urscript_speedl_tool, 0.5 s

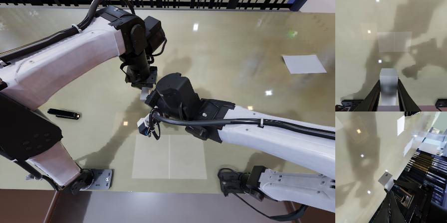R -63 384 224, -63 54 55, -58 -81 13, 0. L -86 405 285, 1 99 10, 100 0 -5, 29. Camera 549, 0 91 41, 100 0 0

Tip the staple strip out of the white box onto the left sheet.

speedl(in_tool([0.000, 0.004, 0.018, -0.01, 0.00, 0.00]), a=5) # right
rq_move(255) # right
speedl(in_tool([0.000, 0.000, 0.000, 0.00, 0.00, 0.00]), a=5) # left
rq_move(204) # left
